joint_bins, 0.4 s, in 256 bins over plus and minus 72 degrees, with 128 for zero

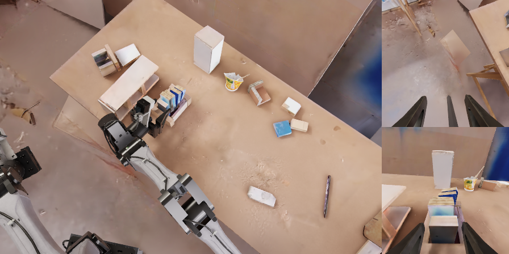R joints 55 157 127 -8 78 35, 472 156 79, 89 -44 -14, -44 -90 5, 56. L joints 54 66 63 -53 9 11, 191 460 204, 43 36 -83, 65 -76 0, 57. Camera 56 -29 1060, 35 7 -93, 20 -98 0

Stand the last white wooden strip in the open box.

132 121 136 73 122 140 157 128 128 128 128 128 128 159
